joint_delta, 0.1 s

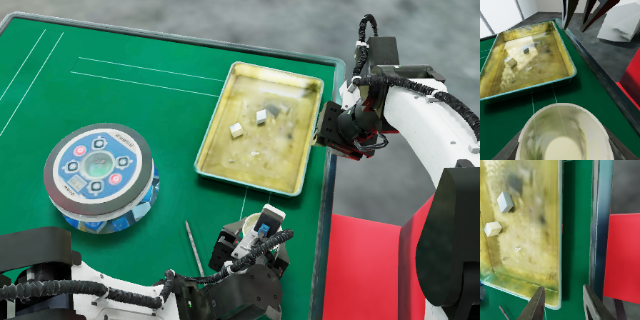R joints 14 121 98 -51 -17 19, 442 -68 87, 18 34 -92, -1 -94 -35, 38. L joints -62 88 18 35 -44 -18, 251 12 74, 89 -19 -41, -26 -96 -12, 65. Camera -4 -3 720, 51 11 -85, 22 -98 1

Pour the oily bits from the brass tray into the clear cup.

R488558582457464508499 L459516508549449450486
